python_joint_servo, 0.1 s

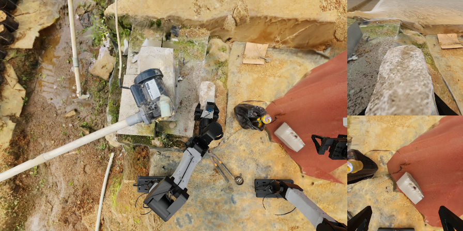R joints -12 77 99 -86 -5 -11, 271 -352 302, 45 0 -89, 1 -100 0, 95. L joints -40 103 54 25 -30 -15, 427 64 140, 93 -12 -36, -12 -99 2, 60. Camera 299 206 945, 8 2 -100, 0 -100 -2
right.servo_j([-0.205, 1.340, 1.723, -1.495, -0.092, -0.198])
right.gripper.move(0.095)
left.servo_j([-0.693, 1.801, 0.937, 0.431, -0.527, -0.258])
left.gripper.move(0.060)

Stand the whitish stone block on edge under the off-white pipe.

left.servo_j([-0.623, 1.801, 1.201, 0.016, -0.465, -0.328])
left.gripper.move(0.020)
